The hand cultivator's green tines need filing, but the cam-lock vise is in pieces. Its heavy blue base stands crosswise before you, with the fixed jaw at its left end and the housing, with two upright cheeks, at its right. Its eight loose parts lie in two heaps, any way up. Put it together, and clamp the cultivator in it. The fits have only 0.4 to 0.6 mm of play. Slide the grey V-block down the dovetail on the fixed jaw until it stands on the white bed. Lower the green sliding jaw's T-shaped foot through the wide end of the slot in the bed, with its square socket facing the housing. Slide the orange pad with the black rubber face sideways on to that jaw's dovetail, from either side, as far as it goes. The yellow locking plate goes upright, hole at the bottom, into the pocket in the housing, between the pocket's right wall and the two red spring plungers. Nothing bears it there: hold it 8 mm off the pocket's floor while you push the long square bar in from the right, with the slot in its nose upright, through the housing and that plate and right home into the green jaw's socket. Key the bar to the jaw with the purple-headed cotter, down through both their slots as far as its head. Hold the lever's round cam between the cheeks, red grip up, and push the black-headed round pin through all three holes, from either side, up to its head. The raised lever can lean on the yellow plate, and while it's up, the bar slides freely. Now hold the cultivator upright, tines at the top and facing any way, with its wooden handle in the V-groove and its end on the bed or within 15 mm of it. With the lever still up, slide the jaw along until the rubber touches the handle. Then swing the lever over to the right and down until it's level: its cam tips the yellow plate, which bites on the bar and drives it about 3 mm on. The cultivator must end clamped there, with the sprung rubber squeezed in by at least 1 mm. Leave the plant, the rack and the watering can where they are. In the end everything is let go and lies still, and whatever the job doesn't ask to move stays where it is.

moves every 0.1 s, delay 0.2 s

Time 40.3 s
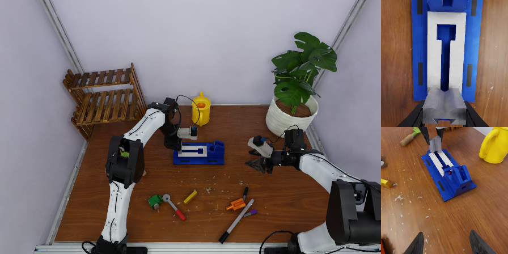C551 R554692362424555535543500590056 L485706386533594500499500400044

L498512497
L498511497
L498510497
L498509497
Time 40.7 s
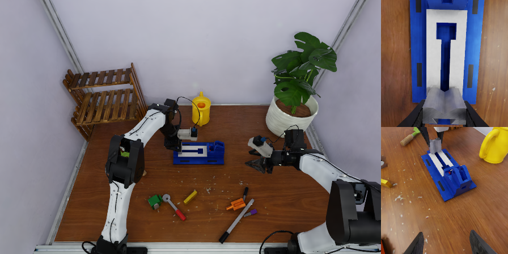C551 R554692362424555535543500590056 L485708386532595500499500400044

L498508497
L498508497
L498508497
L498506497
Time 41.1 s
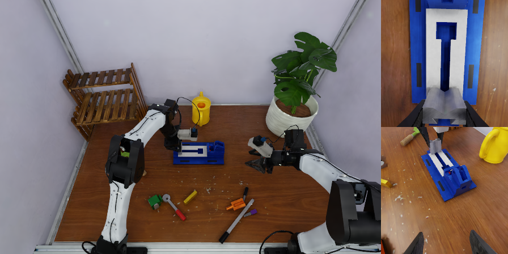C551 R554692362424555535543500590056 L485709386532595500499500400044

L498504497
L498504497
L498504497
L498504497
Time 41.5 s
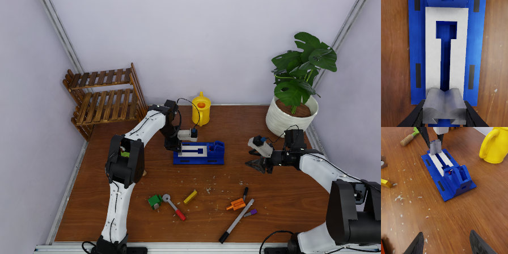C551 R554692362424555535543500590056 L485709386533595500499500400044

L498504497
L498504497
L498503498
L499503498
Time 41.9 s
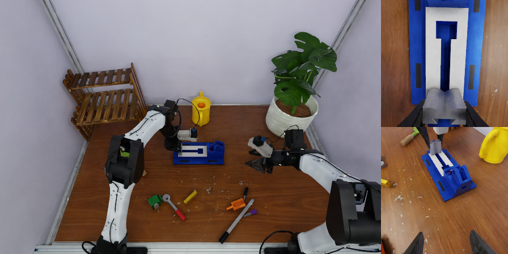C551 R554692362424555535543500590056 L485709386533594500499501400044

L499503498
L499503498
L499503498
L499503499
L499503499
L499503498
L499503498
L499503499
L499503498
L499502498
R495501498500498500500 L499502498499500500514
R489502496500496500500 L499502499499500500513
R476504491500493499500 L501499500499500499508
R464505487500489499500 L504490504502500498500
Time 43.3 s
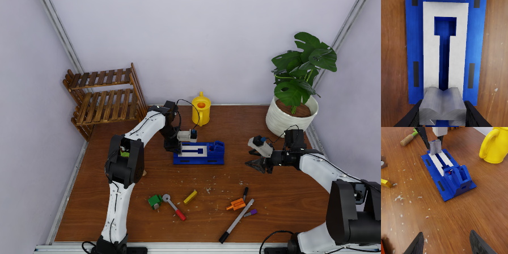C551 R554692362424555535542500591056 L484711385531595499499499400052

R469505488500490499500 L505487504503501497500
R470508488500491499500 L505487504503501497500
R468509487500491498500 L505488504503500497500
R462509485500489498500 L505489504503500497500
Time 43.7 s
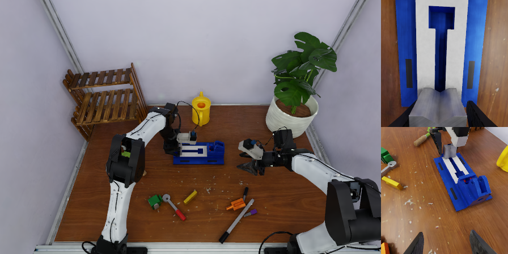C551 R544692359421555527532500595056 L483713384530595497500497400056

R460510483499488498500 L505490503502500497500
R461511484499488498500 L504491503502500498500
R461508486500488498500 L503492503
R460505488502488498500 L501493501
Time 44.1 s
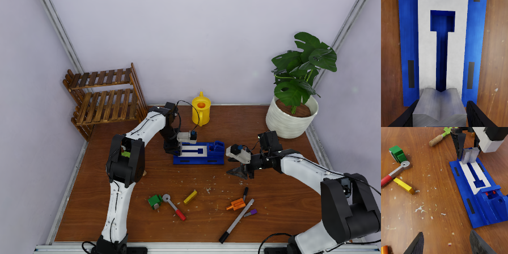C551 R530696353419557514517500599056 L484712385531595498499498400056

R460505488502488498500 L500492500
R461506488502489498500 L500491500
R460507487501489498500 L499486501
R460507486501489498500 L497482500
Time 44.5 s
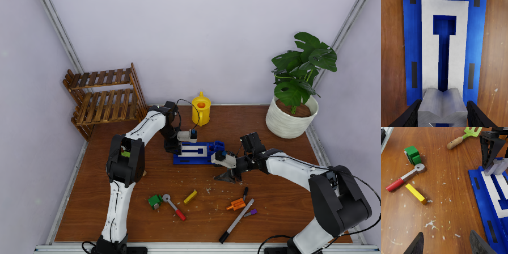C551 R516698348419558502501499600056 L484711385532595498499498400056

R460506487501488498500 L496479500
R460506486501488498500 L494479498501500499500
R460507486501488498500 L492478497501499498500
R462509483500488497500 L490479495
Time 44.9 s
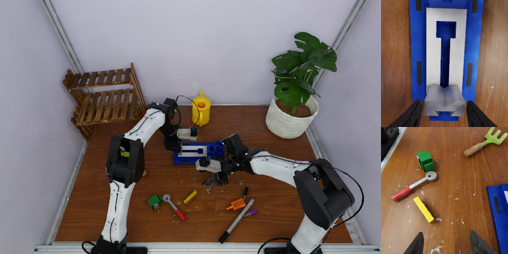C551 R502699344420559491488498599056 L484706386532595499499499400056

R463510482500487497500 L488482493500498496500
R463511481500487496500 L487487491500497494500
R464511481500487496500 L487491489500496493500
R464511480500486496500 L486495488502494490500
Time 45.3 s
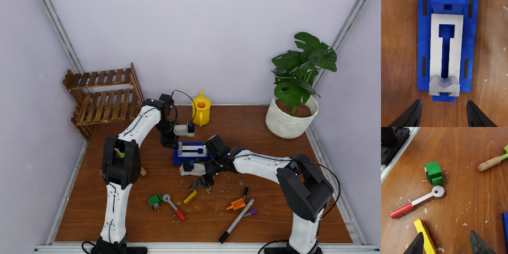C551 R490701340422560482476498597056 L482700385535594501501500400056

R465512479499486496500 L486497489504493488500
R466512479499486495500 L486497490504493487500
R466513477499486495500 L484494491506491484500
R466513476499485495500 L483494491507490481500
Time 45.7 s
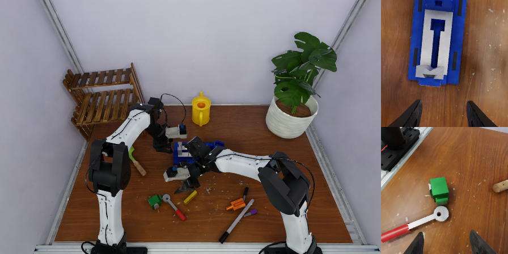C551 R474703335426561471461497592056 L475697378544590502508499400056

R479512480498489495500 L488496493506492485500
R488512483498492495500 L488494493507491483500
R495511485497494495500 L486493492508490481500
R497508489498495496500 L483495485506489480500
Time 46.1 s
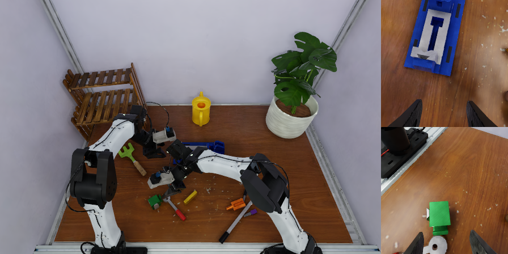C551 R464705331431562463451496587056 L468695374555583510518501402056

R499507490498496497500 L482492489506490481500
R503506490498497497500 L487491495507492483500
R503506492498498497500 L496495498505496488500
R502505492498498498500 L497497497504496490500
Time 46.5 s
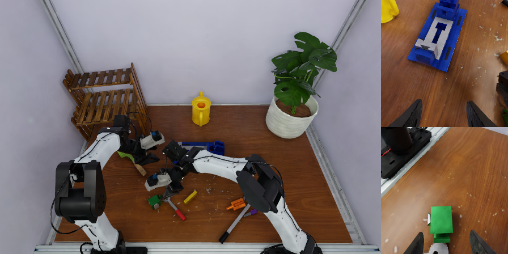C551 R462706330433563461448497585056 L462693368566572521530501404056

R502505493498498498500 L497498497503497491500
R501505494 L494500494503496491500
R501503495 L493500496503496492500
R500501497 L495500495502497492500
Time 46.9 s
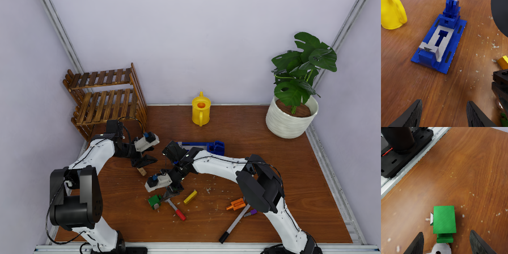C551 R463707329434564460447499585056 L460692366572564526534501406056

L497500498502498494500
L497500497502498494500
L496501496501497495500
L497502496501497495500
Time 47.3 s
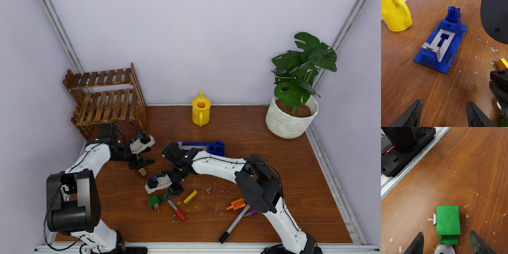C551 R463708328435564459447500585056 L458691365575559530537501407056

L498502498501498496500
L500503499
L500504500
L500504499
